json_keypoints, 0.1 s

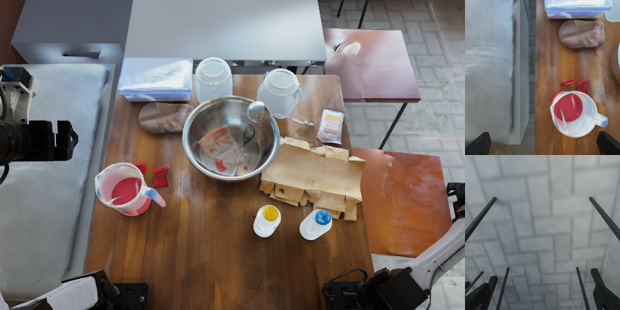R 273 -730 -199, 0 3 -100, -99 11 1, 93. L 271 356 325, 48 0 -88, 0 -100 0, 95. Camera -2 24 861, 41 -2 -91, -1 -100 1
{"right": {"points": [273.4, -734.5, -78.9, 329.3, -736.4, -199.2, 216.6, -724.3, -198.3]}, "left": {"points": [213.2, 355.9, 429.9, 270.8, 298.4, 324.7, 271.0, 413.0, 324.6]}}

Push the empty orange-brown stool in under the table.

{"right": {"points": [276.4, -702.8, -92.7, 330.5, -690.3, -213.4, 217.1, -682.0, -209.7]}, "left": {"points": [213.1, 355.9, 430.0, 270.7, 298.4, 324.8, 270.9, 413.0, 324.7]}}
